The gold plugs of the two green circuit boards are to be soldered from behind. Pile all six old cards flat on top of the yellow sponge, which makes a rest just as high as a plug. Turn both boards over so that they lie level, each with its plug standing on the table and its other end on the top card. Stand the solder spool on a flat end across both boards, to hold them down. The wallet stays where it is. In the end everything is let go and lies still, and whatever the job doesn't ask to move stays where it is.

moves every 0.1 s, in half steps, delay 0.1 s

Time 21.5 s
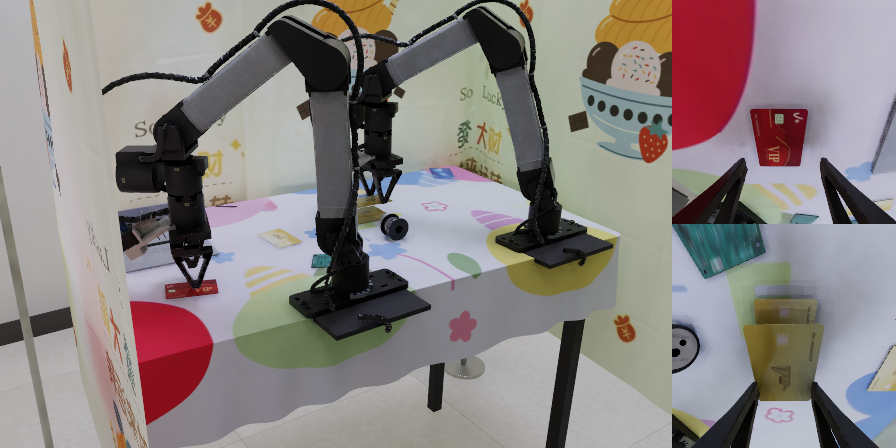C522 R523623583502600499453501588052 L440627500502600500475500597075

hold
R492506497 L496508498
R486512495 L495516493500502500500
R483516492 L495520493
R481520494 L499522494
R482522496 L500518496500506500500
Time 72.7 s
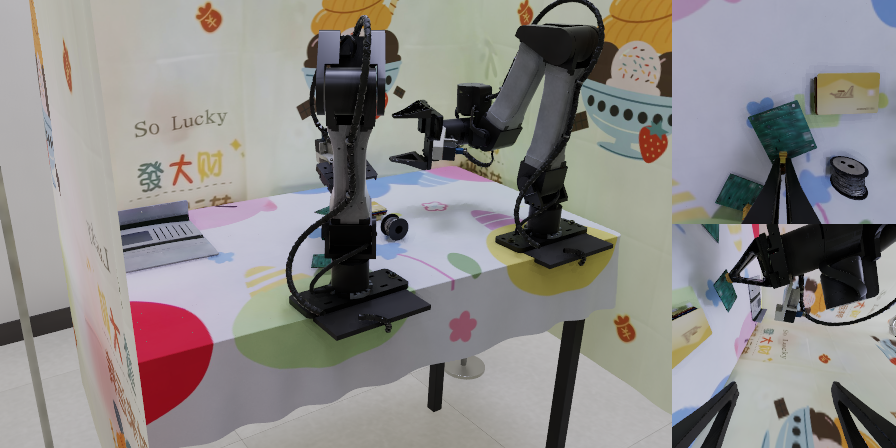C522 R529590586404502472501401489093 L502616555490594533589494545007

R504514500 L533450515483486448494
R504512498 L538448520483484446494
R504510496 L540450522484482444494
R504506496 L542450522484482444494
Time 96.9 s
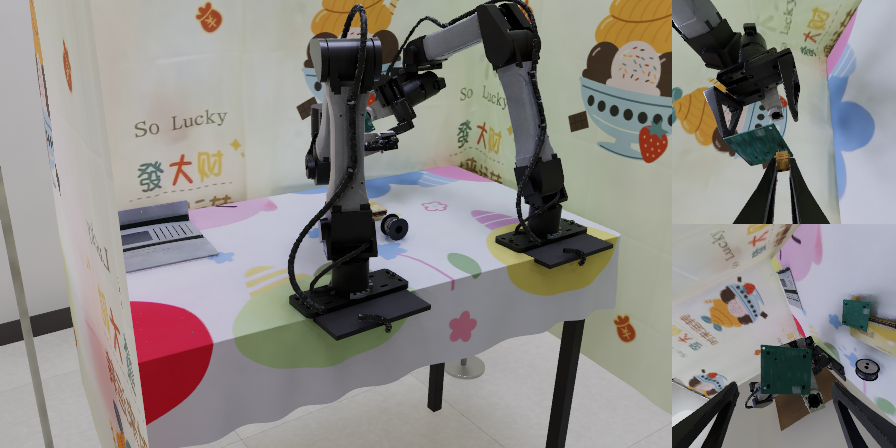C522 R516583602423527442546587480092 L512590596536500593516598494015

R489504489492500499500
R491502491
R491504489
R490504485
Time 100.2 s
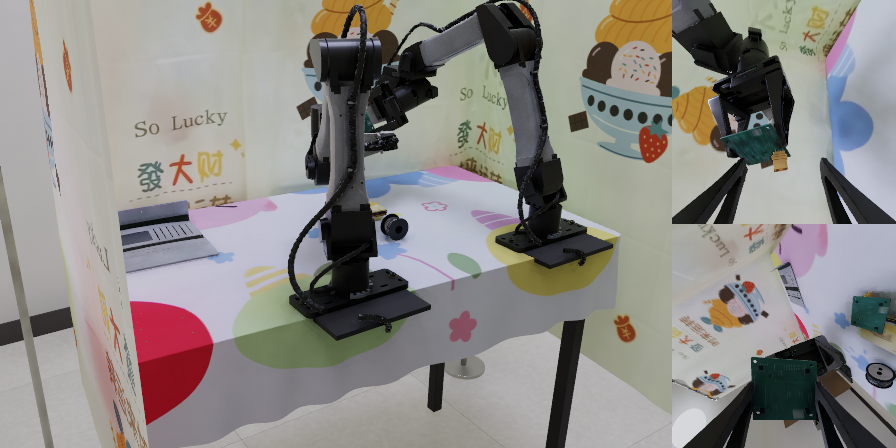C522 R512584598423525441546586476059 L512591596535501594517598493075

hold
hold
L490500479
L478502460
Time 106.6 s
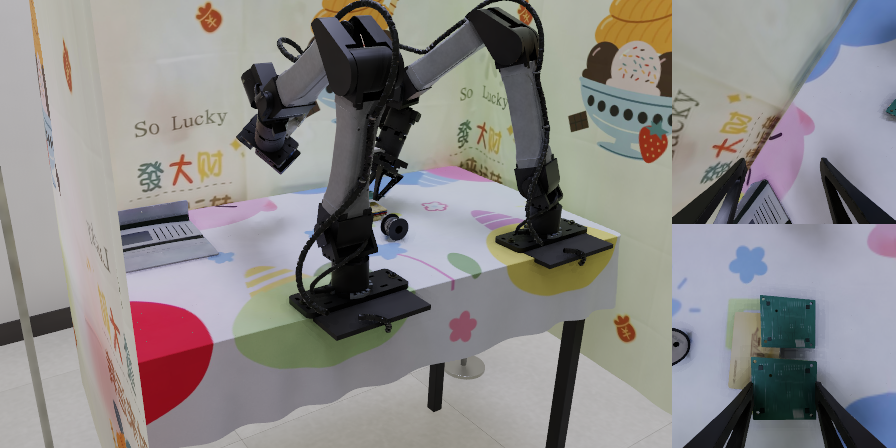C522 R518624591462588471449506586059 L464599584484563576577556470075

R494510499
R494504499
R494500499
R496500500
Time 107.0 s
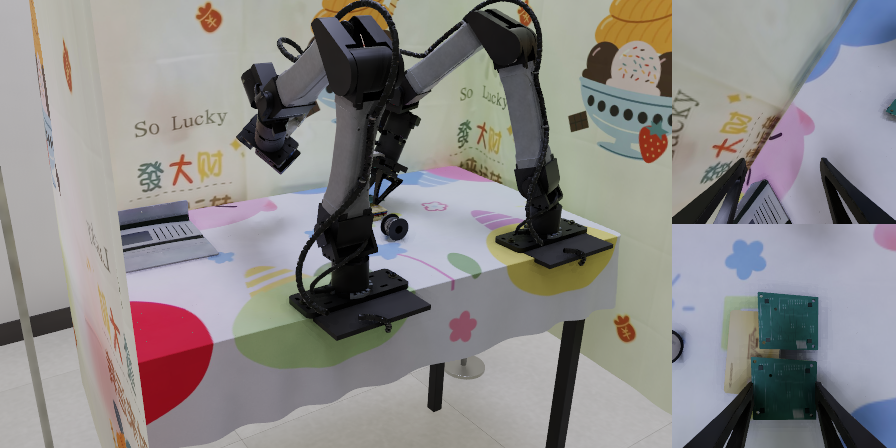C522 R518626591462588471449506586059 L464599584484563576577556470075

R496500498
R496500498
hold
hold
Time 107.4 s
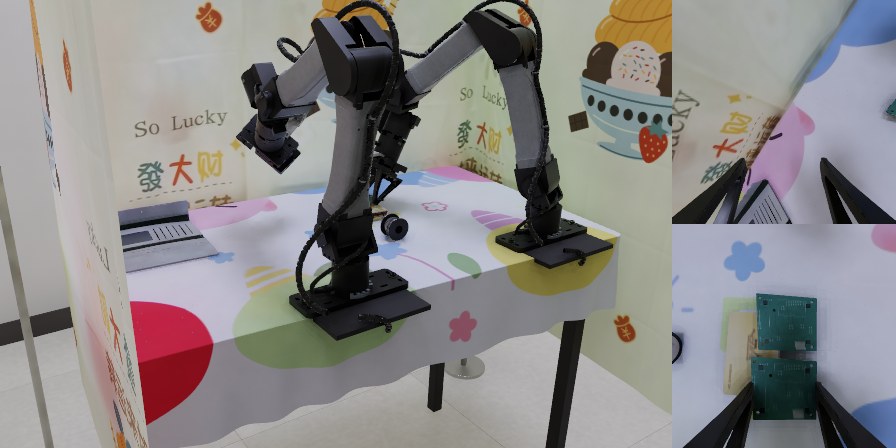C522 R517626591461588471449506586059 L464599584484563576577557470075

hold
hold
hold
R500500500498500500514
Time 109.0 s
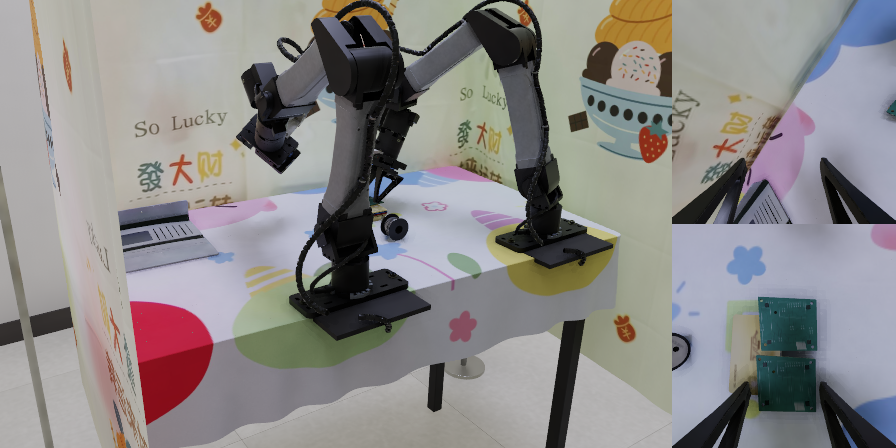C522 R517624590463588470452510587069 L464599584484563576577557470075

R511448473498548476500
R515450469499552474500
R517454470499554474500
R519462470499556472500
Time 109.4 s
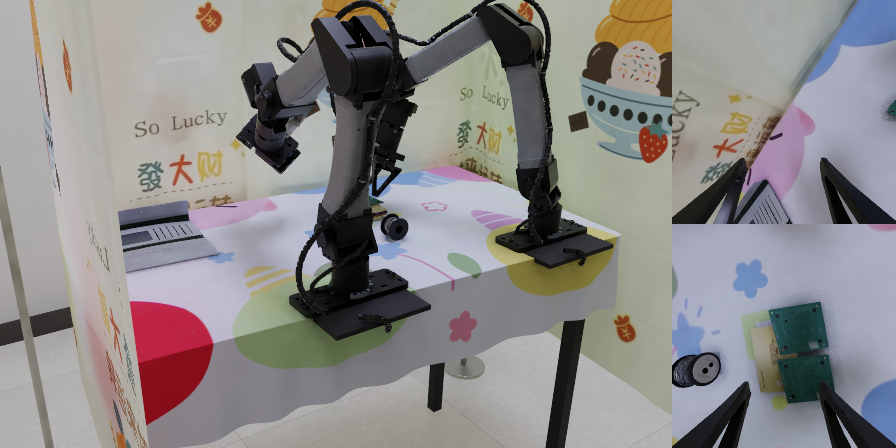C522 R518619584470592474472517594069 L464599584484563576577557470075

R519466468499556472500
R517466468501558474500
R515464467501558474500
R515462469502558476500
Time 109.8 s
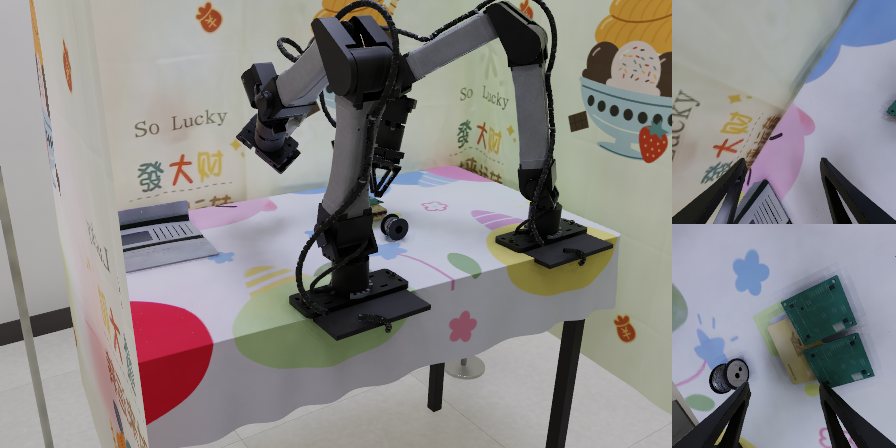C522 R521618576480595478498523597069 L464599584484563576577557470075

R515464469502558476500
R517468468500556476500
R517468468500556476500
R517470468500556476500
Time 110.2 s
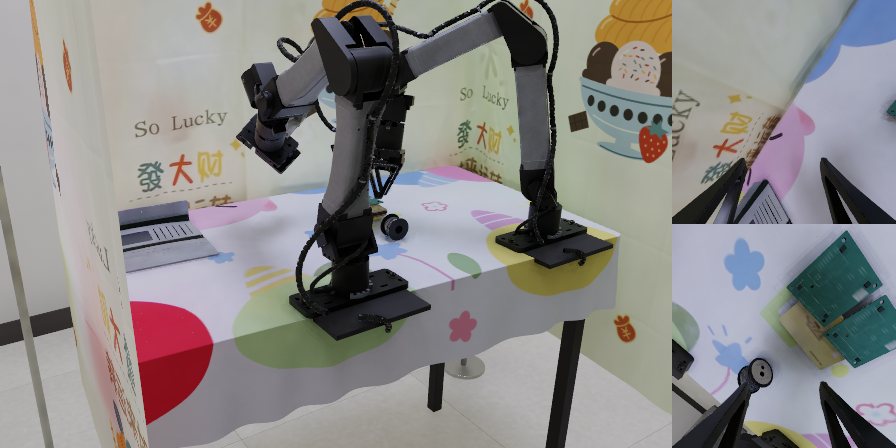C522 R524616568489597480526522594069 L464599584484563576577557470075

R516474465501556474500
R518478466501556474500
R517484468501556472500
R517490474501556470500
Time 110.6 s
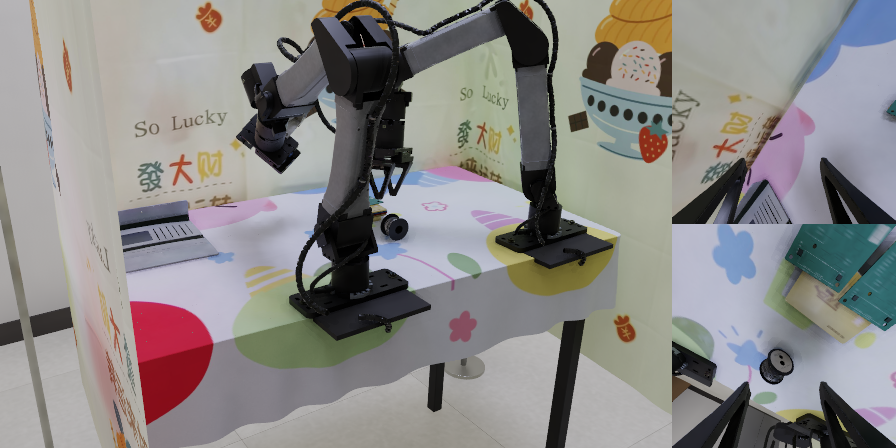C522 R526614561497598480551519584069 L464599584484563576577557470075

R514496479501556470500
R509496489502542478500
R511498491500540478500
R509496491498542478500
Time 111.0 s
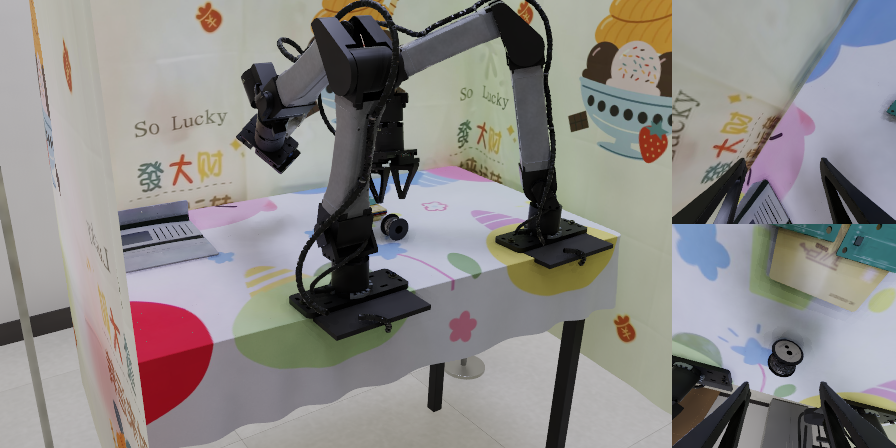C522 R527614557505598478571512570069 L464599584484563576577557470075

R505496494500532482500
R505498494498534480500
R505498494497538476500
R504502496498532482500
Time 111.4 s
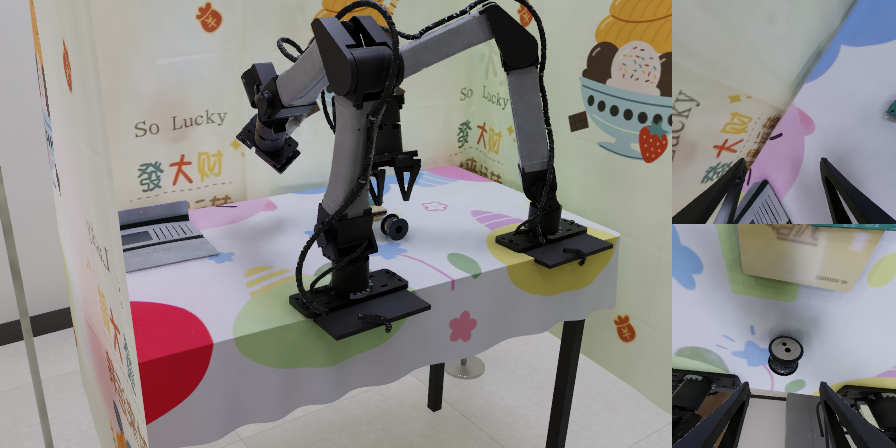C522 R528615556510596476583505556069 L464599584484562576577557470075

R504506498499520488500
R506508501501510492500
R506506503501506494500
R506506505
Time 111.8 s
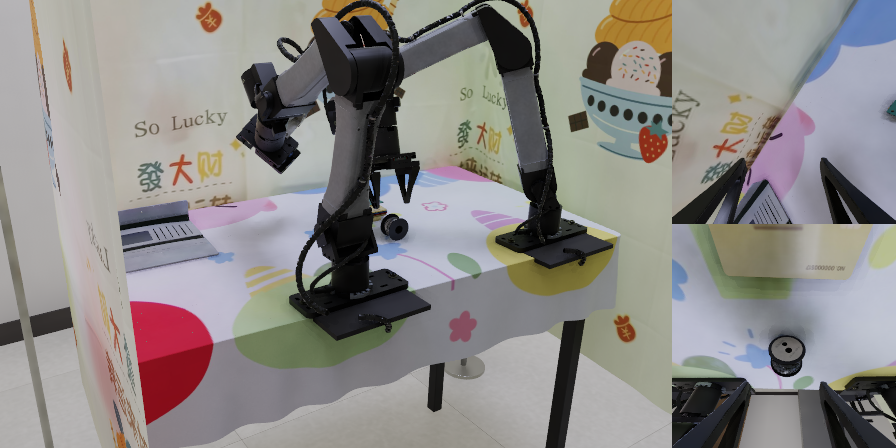C522 R527616555513596473588501547069 L464599584484562576577557470075

R506504505
R506502505
R506502505
R506502503
R506502503
R506502503
R506502503
R506500501
R504500500
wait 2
R504520496
R505536494
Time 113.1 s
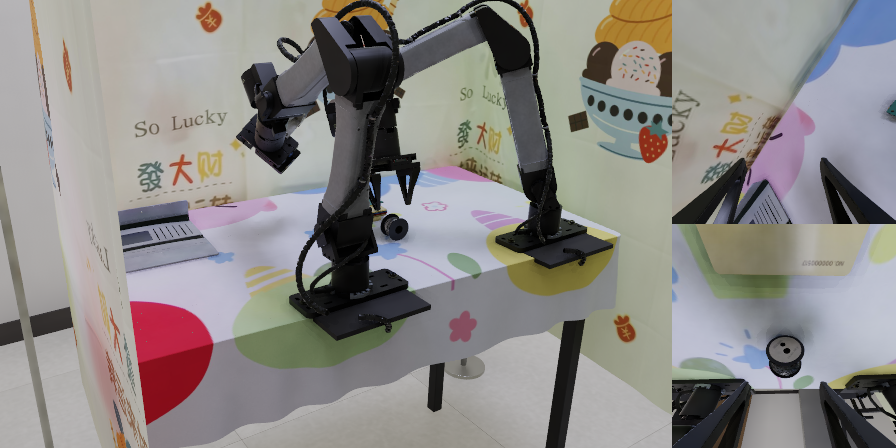C522 R528617555514595473589500546069 L464599584484562576577557470075

R503544492
R492540495503500506500
R484526496503500508500
R480520498503500508500
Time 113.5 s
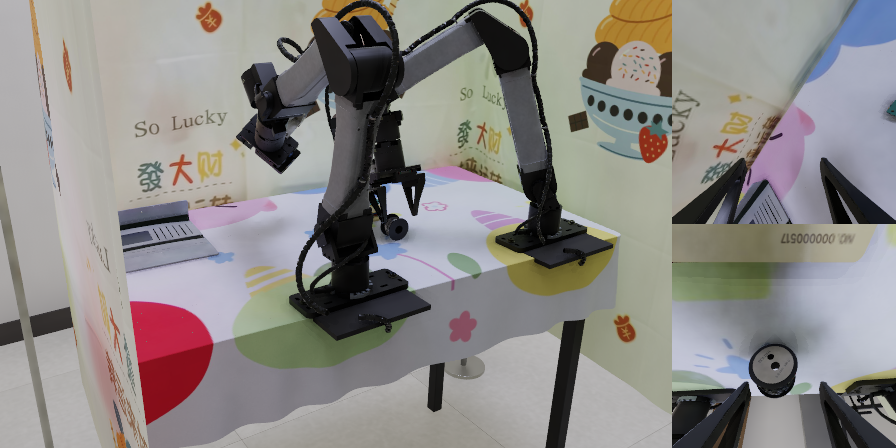C522 R531623554517595473589497546069 L464599584484562576577557470075

R480518500501500508500
R486522501501500506500
R488522501
R488520501501498506500
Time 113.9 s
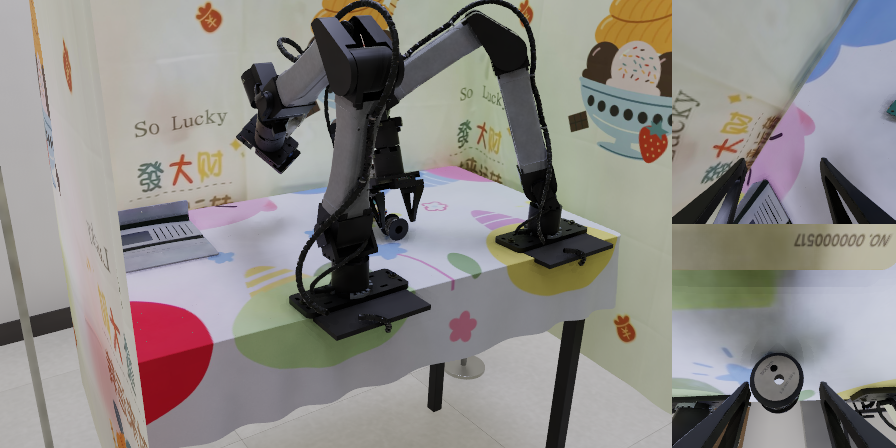C522 R531626554516595473589498546069 L464599584484562576577557470075

R486520501501498506500
R488516501501498506500
R488510501501498506500
R488504501501498506500
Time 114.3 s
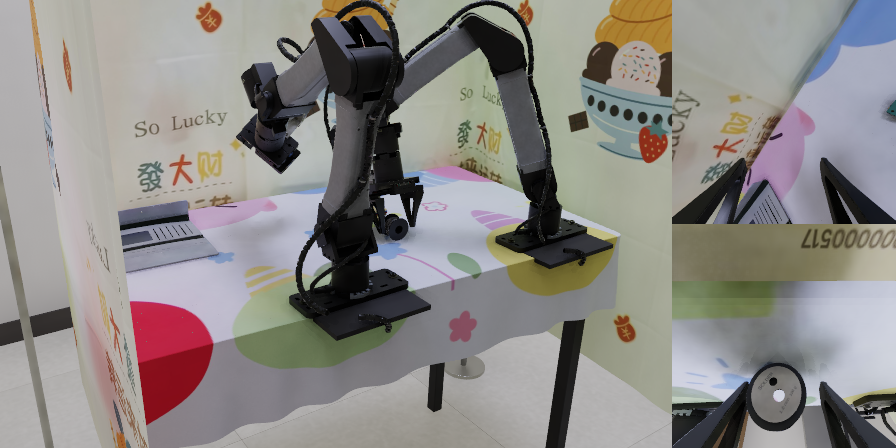C522 R530629554516595473589498546069 L464599584484562576577557470075

R488502501501498506500
R490502501
R490502499
R492502499
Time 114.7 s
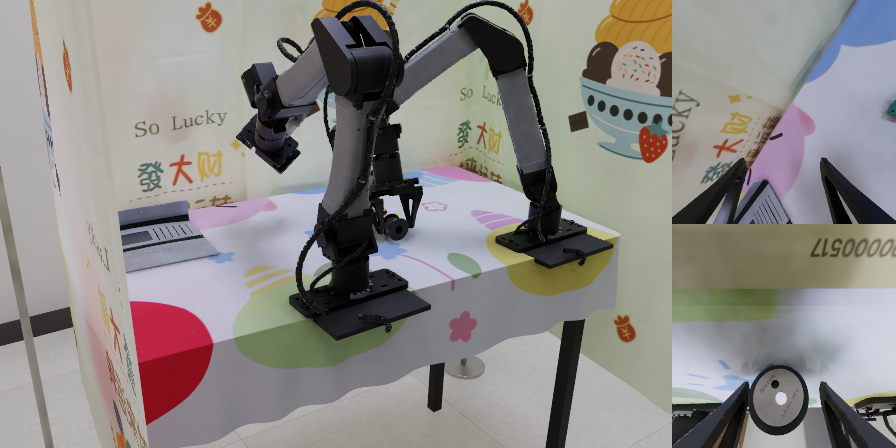C522 R530629554515595473589499546069 L464599584484562576577557470075

R494500499
hold
hold
hold
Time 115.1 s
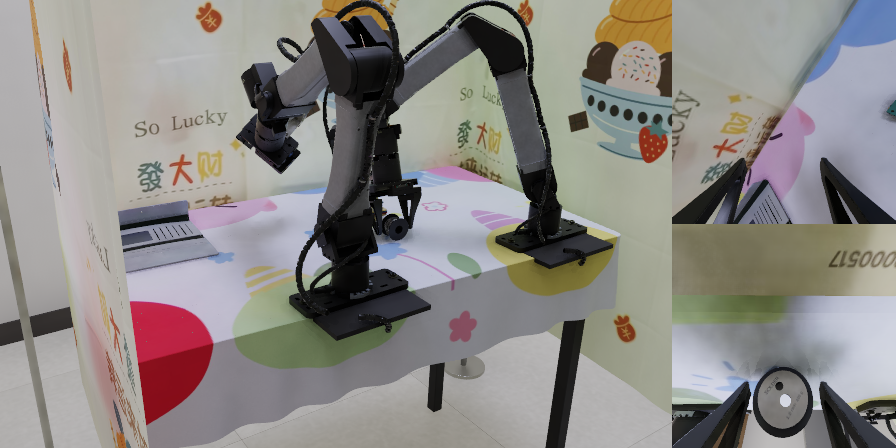C522 R529629554514595474589500546069 L464599584484562576577557470075

hold
R500498500500500500464
R500498500500500500464
R500498500500500500481
R500498500500500500488
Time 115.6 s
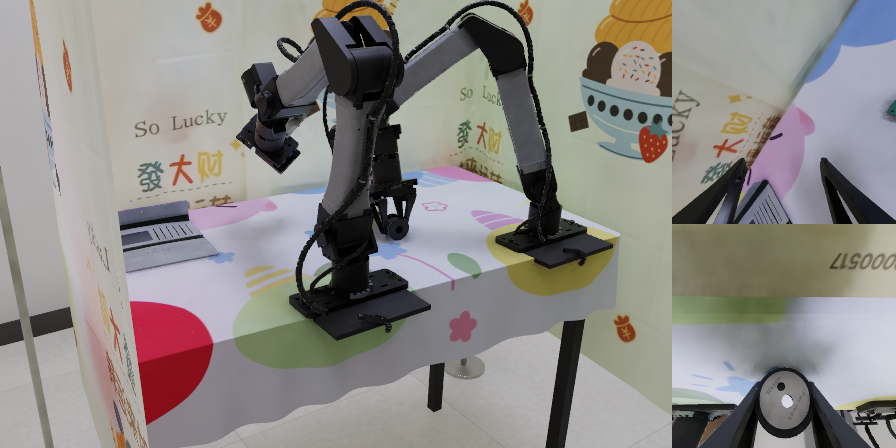C522 R529629554514595474589500546046 L464599584484562576577557470075

R500498500500500500488
R500498500500500500488
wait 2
R500470500
R500442500
R498438504516502506490
R493440507531504515490
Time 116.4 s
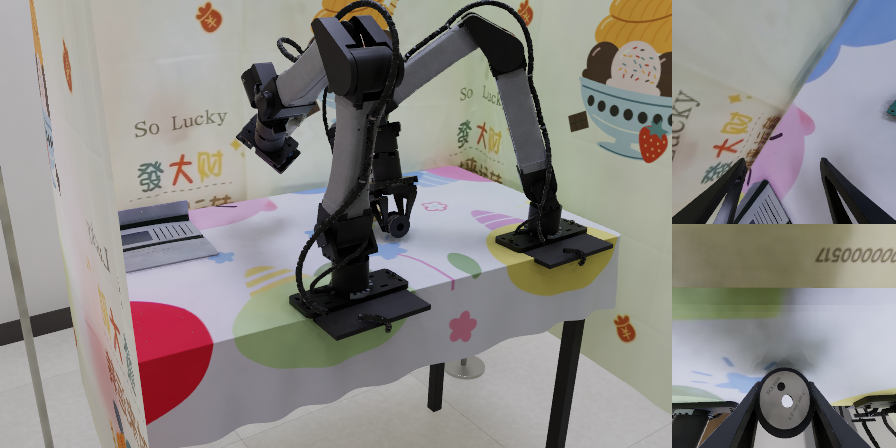C522 R529627554515595475589498546046 L464599584484562576577557470075

R490446515542506520490
R487452527548510521490
R482462542552512521490
R477468550554512524490
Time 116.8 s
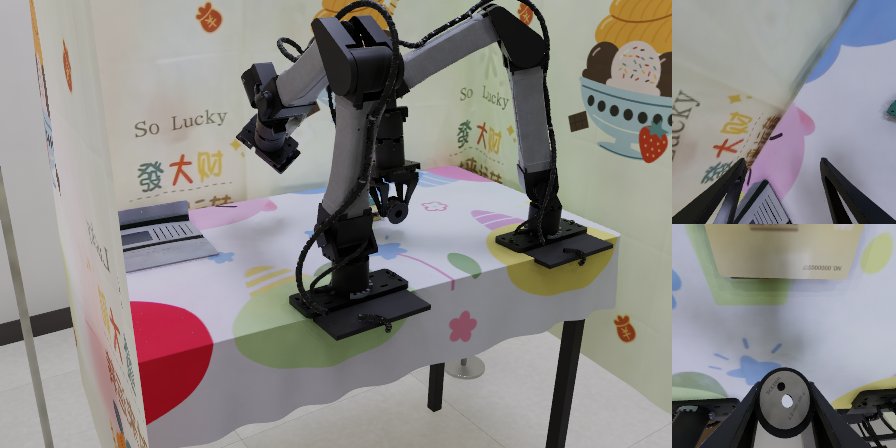C522 R528620555507599493588497547046 L464599584484562576577557470075

R472470553556512526490
R468468555555512528490
R464466557557512530490
R464464559557512532490
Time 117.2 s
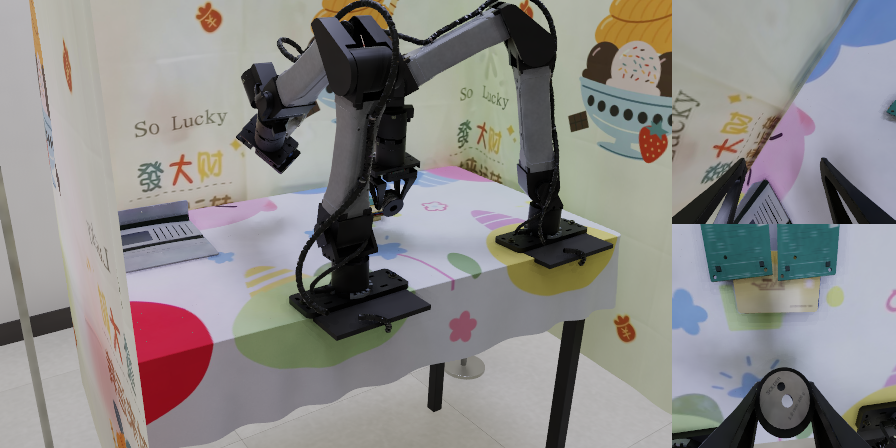C522 R525617560500598517590492544046 L464599584484562576577557470075

R464464561557512534490
R461462562559512534490
R459462562559512536490
R457460562561512536490
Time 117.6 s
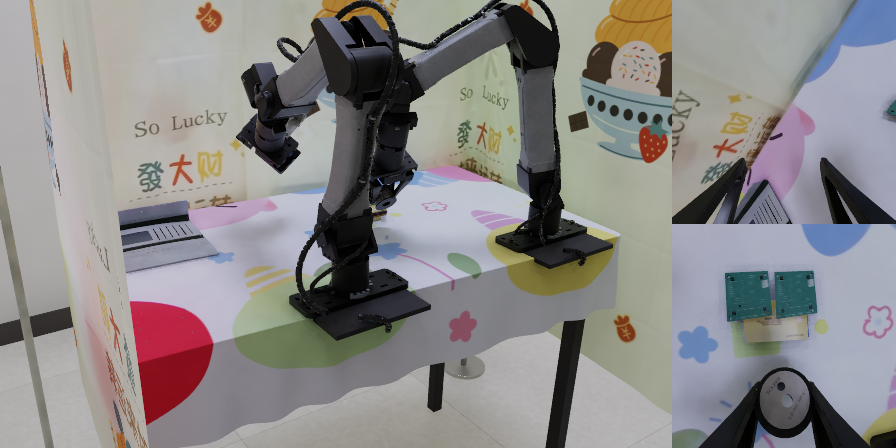C522 R523616566492591541591490540046 L464599584484562576577557470075

R457464562561510536490
R458464560561510536490
R460470554561510536490
R463474550563510535490
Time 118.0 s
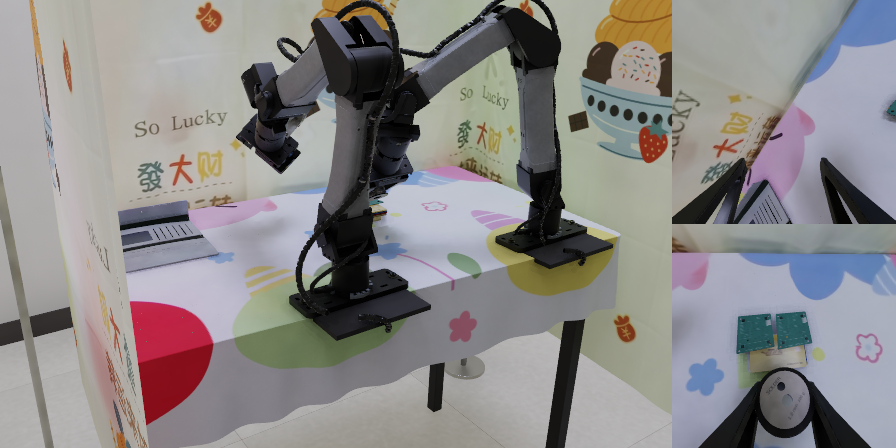C522 R519614573482576563593491536046 L464599584484562576577557470075

R470478539547510529490
R474478534547510531490
R475476532551510533490
R481478524543508529490
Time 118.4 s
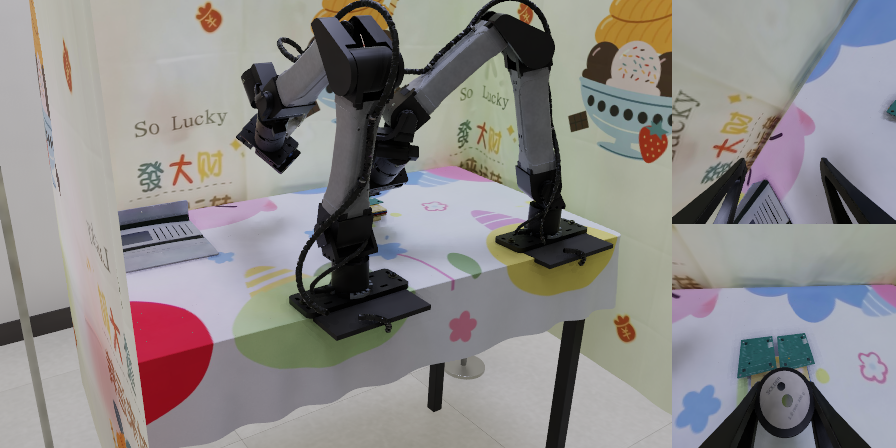C522 R516614577477559578594492533046 L464599584484562576577557470075

R482480520545508529490
R484474518549508533490
R486480517541508528490
R491486513530508523490
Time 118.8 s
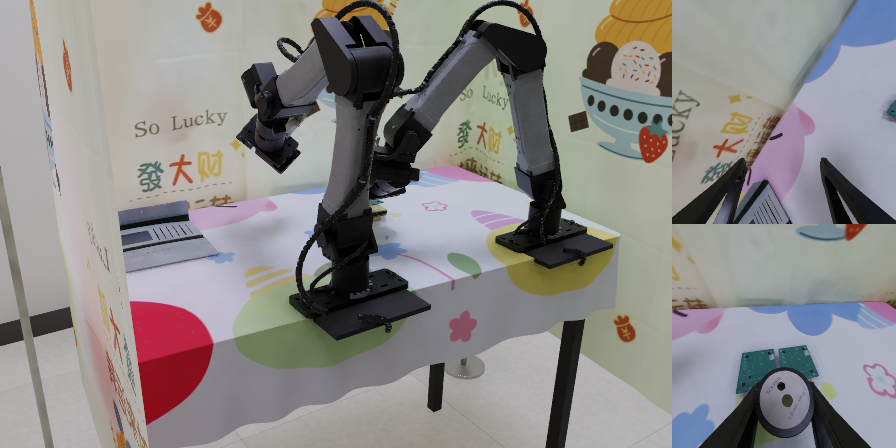C522 R515615579474542587595493532046 L464599584484562576577557470075

R489486511520506520490
R491484509514506518490
R495484508513506513490
R497484508511504511490
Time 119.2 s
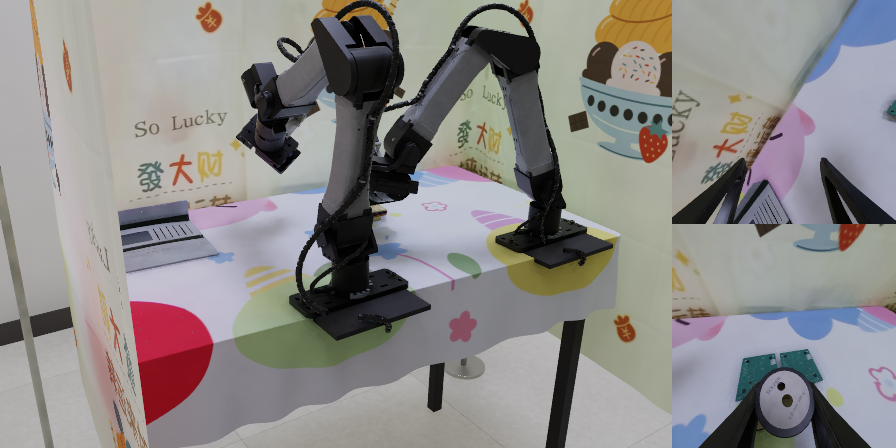C522 R514616579473536590595495530046 L464599584484562576577557470075

R497482508511504511490
R497482506511504511490
R497482506511504509490
R499484506509504507490
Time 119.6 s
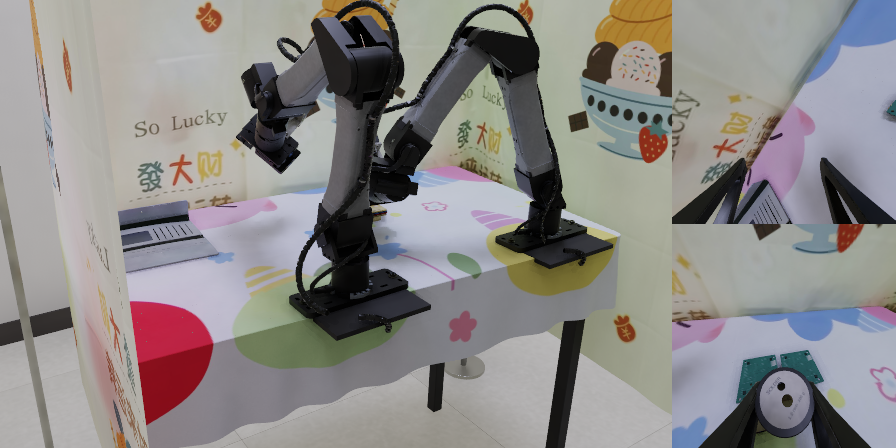C522 R514616579473534590595497530046 L464599584484562576577557470075

R500490504505502507490
R498496502
hold
hold
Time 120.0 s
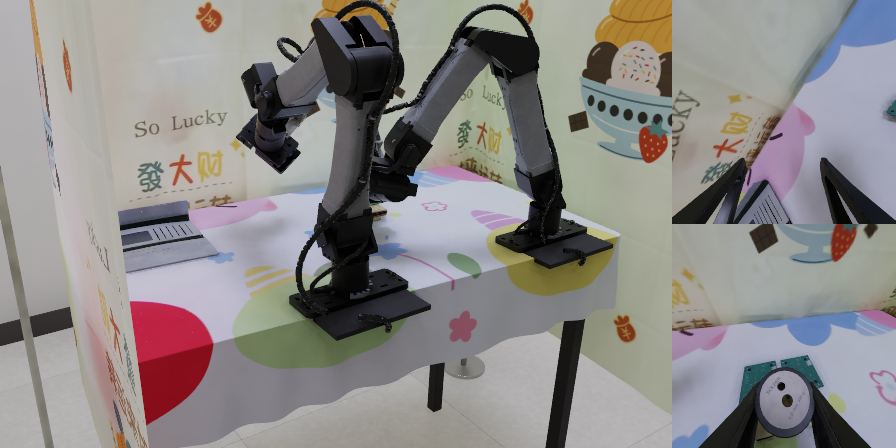C522 R513614580473530592596499528046 L464599584484562576577557470075

hold
hold
R494512516
R489518529500502498490
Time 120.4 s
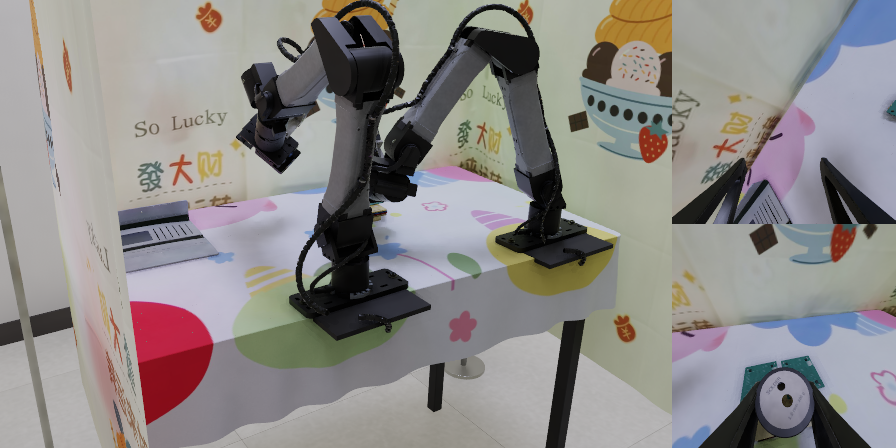C522 R513614580473529592596500529046 L464599584484562576577557470075

R487518527
R483516528
R481514524
R482514522
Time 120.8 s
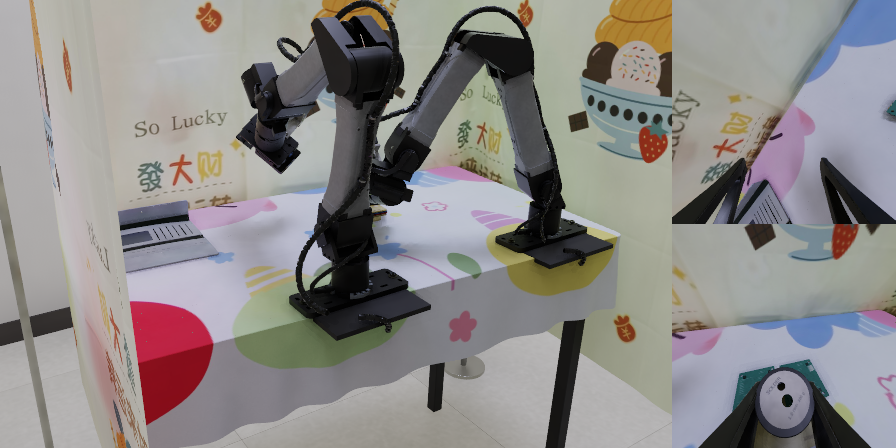C522 R512616584474528592596499527046 L464599584484562576577557470075

R484514520
R485512512
R485514507494496499490
R488520503494496499490
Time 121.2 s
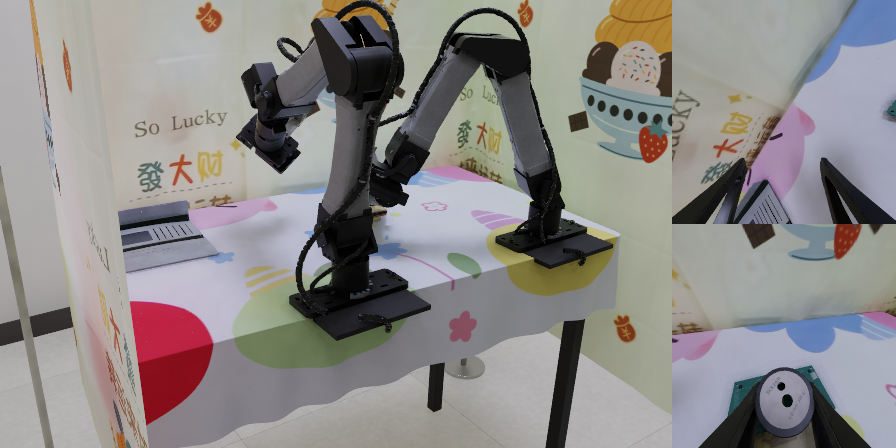C522 R511617587475527593596499527046 L464599584484562576577557470075

R490526501494496497490
R492528501494496497490
R494522501494496499490
R494514501492496499490
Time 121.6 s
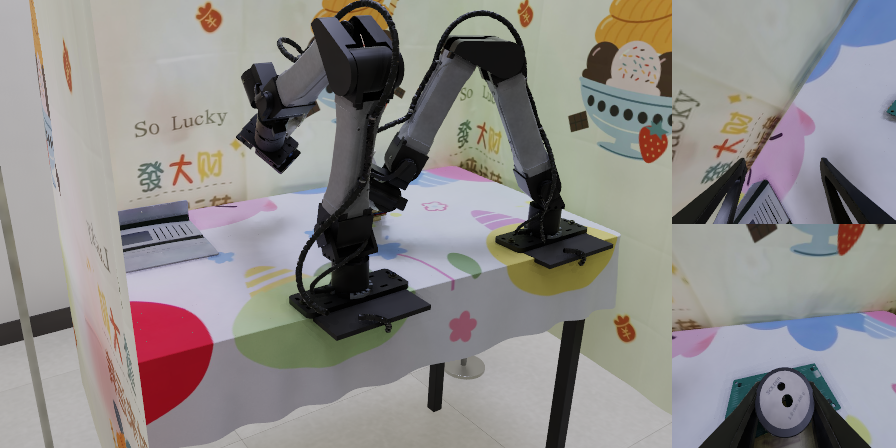C522 R511620587475527593596498527046 L464599584484562576577557470075

R492508501492498501490
R490508501492498501490
R490508501492498499490
R490506501494498499490
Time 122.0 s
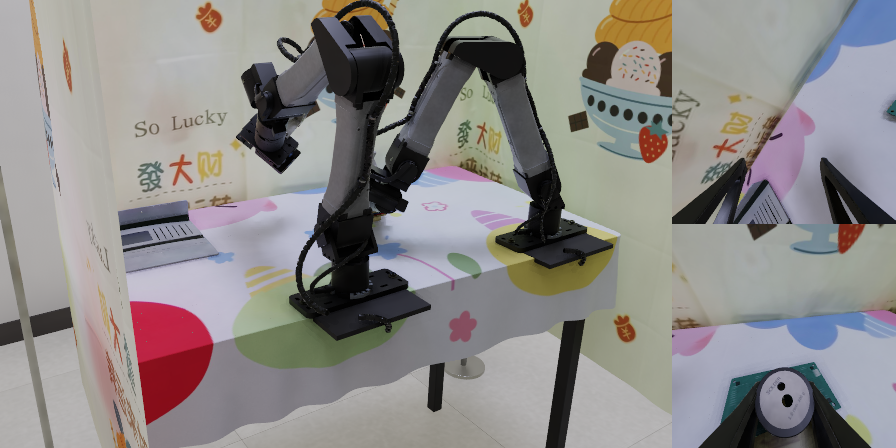C522 R511621587475527593596497527046 L464599584484562576577557470075

R490506499494498501490
R490502499
R492500497
R496500500
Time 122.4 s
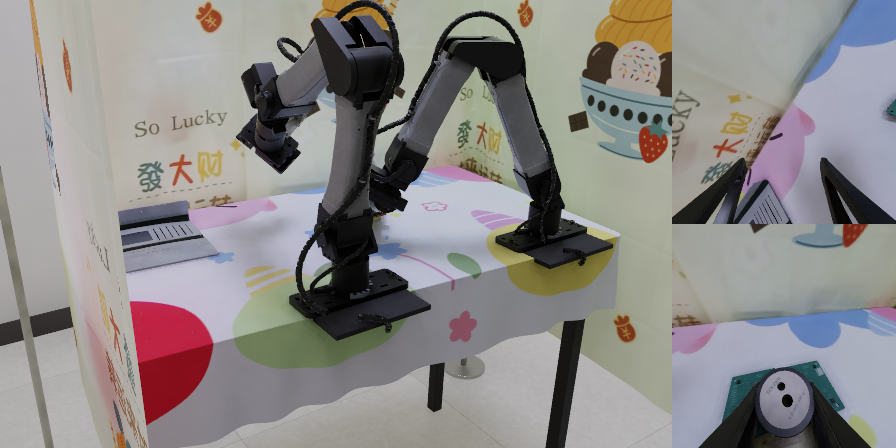C522 R510622587474530592596498528046 L464599584484562576577557470075

hold
hold
hold
R500498500500500500531
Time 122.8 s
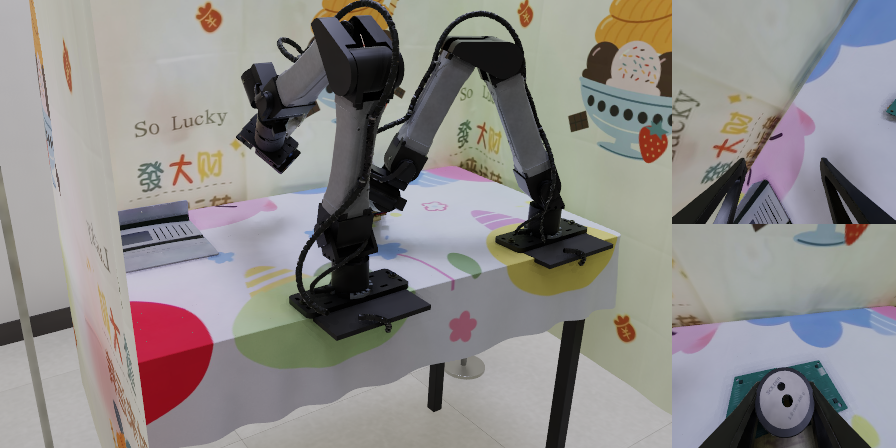C522 R510622587474530592596499528046 L464599584484562576577557470075

R500500500500500500531
R500498500500500500522
hold
hold
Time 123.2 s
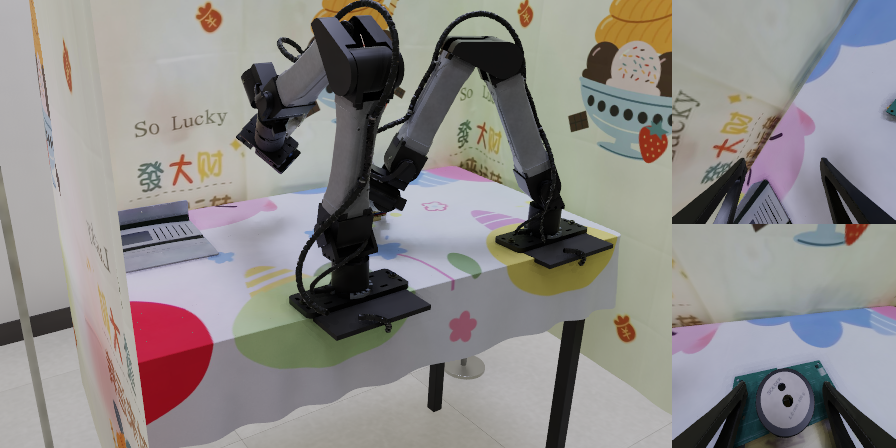C522 R510622587474530592596499528076 L464599584484562576577557470075

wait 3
R500470500
R500440500
R512422505488500497500
R525412511476500496500
R560418526465500490500
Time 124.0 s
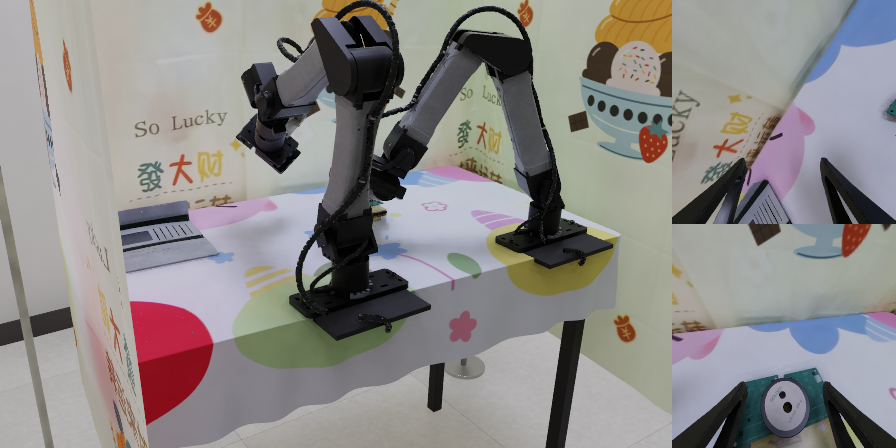C522 R510614588474532591596499528076 L464599584484562576577557470075

R589432537459498484500
R593452534456496481500
R584472521454494477500
R554506500464490474500
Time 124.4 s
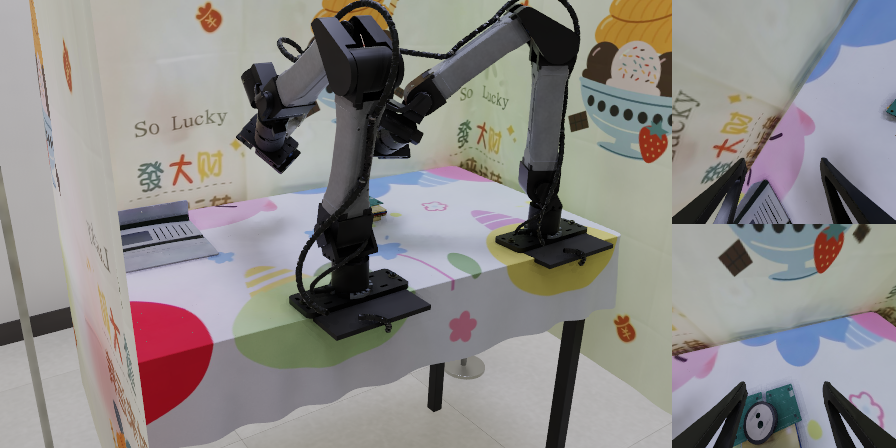C522 R520598595476547585597505524076 L464599584484562576577557470075

R529518487476490477500
R512518483485490486500
R505508486491494493500
R501502490494494497500
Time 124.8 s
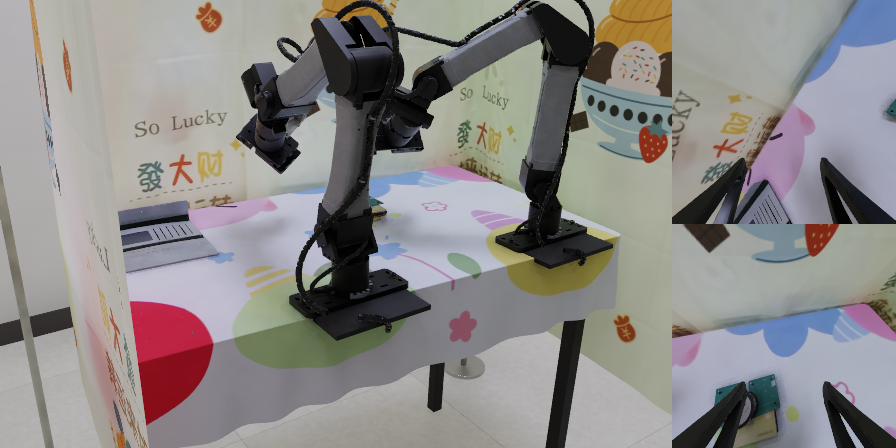C522 R526600596480558579597499525076 L464599584484562576577557470075

R499498492496496500500
R499496494
R498494496
R498492498
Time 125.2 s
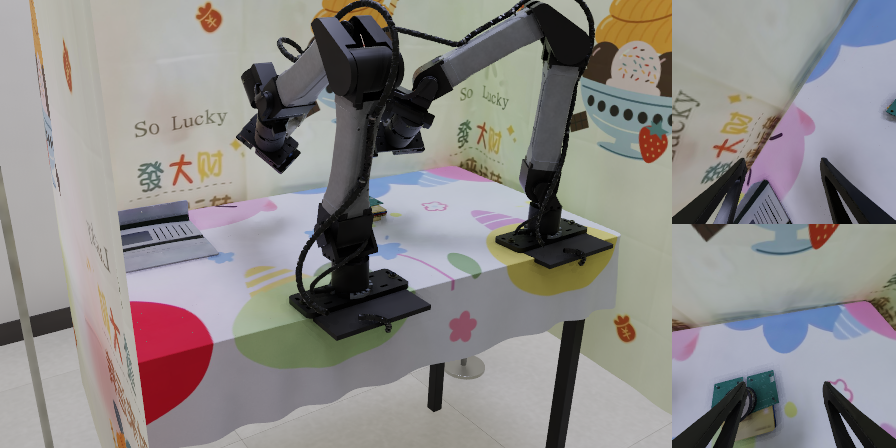C522 R526600595480560577596498527076 L464599584484562576577557470075

R496494498
R498496500
hold
hold
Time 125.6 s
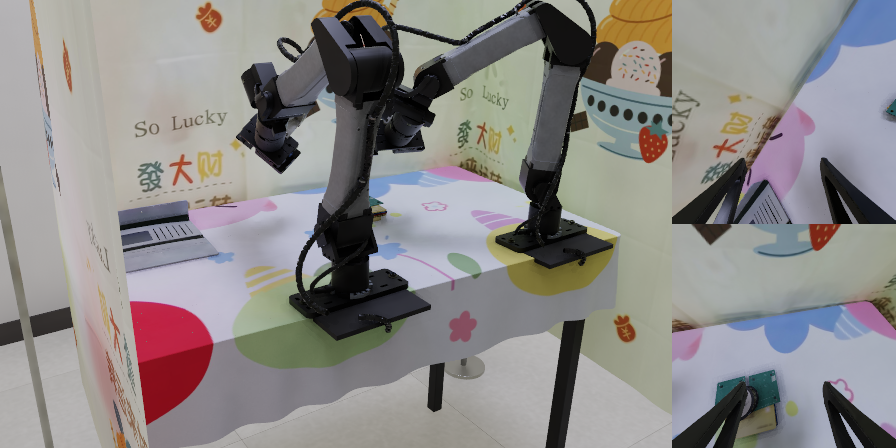C522 R526600595479560577596499527076 L464599584484562576577557470075

hold
hold
hold
hold
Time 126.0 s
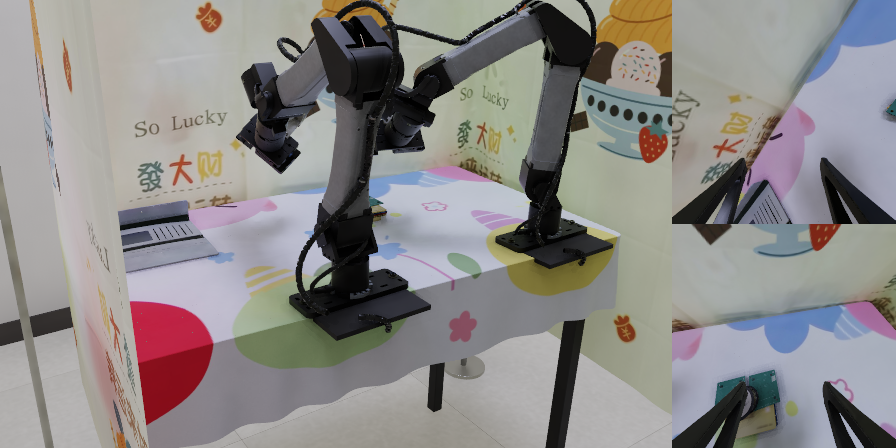C522 R526600595479560577596499527076 L464599584484562576577557470075

hold
hold
hold
hold
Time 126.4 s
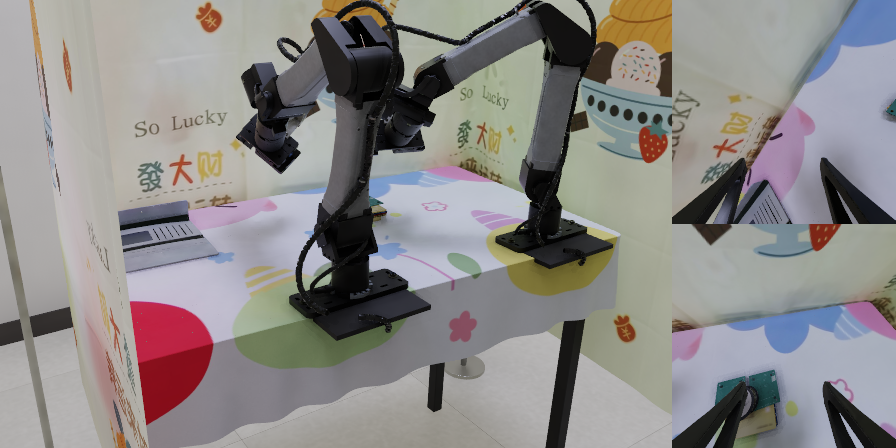C522 R526600595479560577596499527076 L464599584484562576577557470075

hold
hold
hold
hold
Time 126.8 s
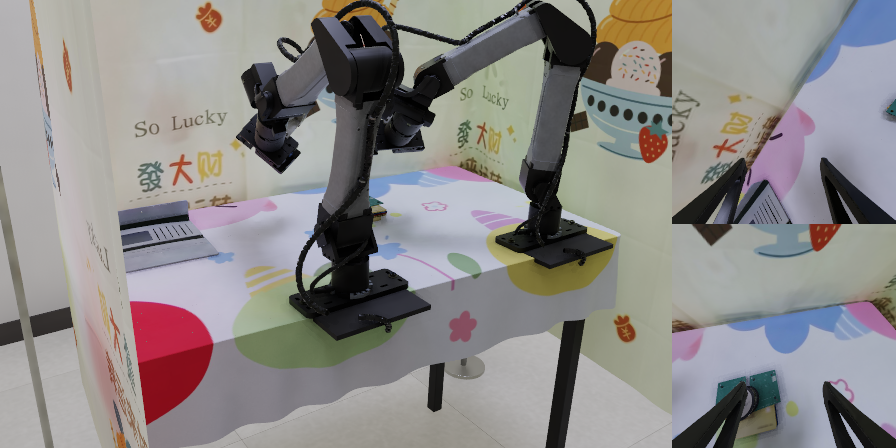C522 R526600595479560577596499527076 L464599584484562576577557470075

done
